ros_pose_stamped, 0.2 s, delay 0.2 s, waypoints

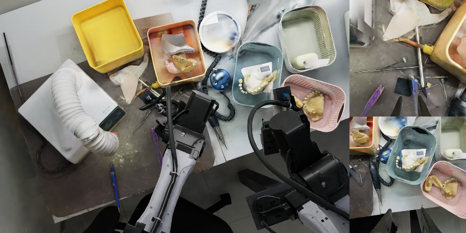R 235 -210 200, 49 -7 -87, -14 -99 0, 36. L 341 15 65, 43 16 -89, 46 -89 7, 18. Camera 270 16 1163, 5 -2 -100, -34 -94 0
right_pose: {position: {x: 0.2351, y: -0.2098, z: 0.2003}, orientation: {x: 0.964, y: -0.069, z: 0.257, w: 0.019}}
right_gripper: {position: 0.0360}
left_pose: {position: {x: 0.3410, y: 0.0153, z: 0.0654}, orientation: {x: -0.942, y: -0.238, z: -0.237, w: 0.025}}
left_gripper: {position: 0.0180}

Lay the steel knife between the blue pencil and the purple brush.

right_pose: {position: {x: 0.2345, y: -0.2101, z: 0.2000}, orientation: {x: 0.963, y: -0.066, z: 0.262, w: 0.015}}
right_gripper: {position: 0.0369}
left_pose: {position: {x: 0.3634, y: 0.0009, z: 0.0554}, orientation: {x: -0.929, y: -0.270, z: -0.249, w: 0.032}}
left_gripper: {position: 0.0170}
